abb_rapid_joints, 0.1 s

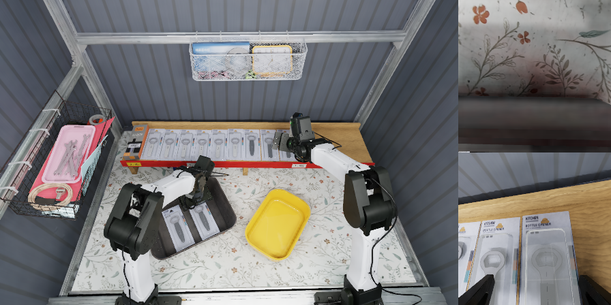R joints 14 119 91 -15 4 20, 556 -183 126, 71 10 -69, -6 -98 -21, 88. L joints -24 110 70 -42 -12 -48, 352 179 26, 21 11 -97, 42 -91 -1, 67. Camera -107 54 902, 62 -1 -78, -2 -100 -1
T_ROB_R: MoveAbsJ [13.8,119.0,90.7,-15.5,4.0,19.8], vmax, fine, tool0;
T_ROB_R: g_MoveTo 88.0;
T_ROB_L: MoveAbsJ [-24.0,109.6,70.0,-41.9,-11.7,-47.6], vmax, fine, tool0;
T_ROB_L: g_MoveTo 67.1;

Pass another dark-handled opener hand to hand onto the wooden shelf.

T_ROB_R: MoveAbsJ [12.5,116.9,93.8,-20.5,3.5,18.7], vmax, fine, tool0;
T_ROB_R: g_MoveTo 88.8;
T_ROB_L: MoveAbsJ [-24.0,109.6,69.9,-41.9,-11.7,-47.5], vmax, fine, tool0;
T_ROB_L: g_MoveTo 54.4;
